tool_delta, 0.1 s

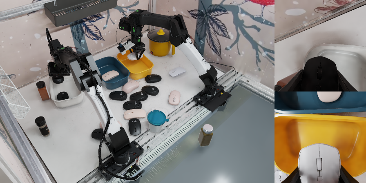R -16 755 1132, -4 100 -5, -54 2 84, 60. L -444 763 962, -46 81 37, 86 30 42, 59. Camera 859, 0 68 73, 100 1 0

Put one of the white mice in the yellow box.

R501506500499504505486 L513497496499505501485
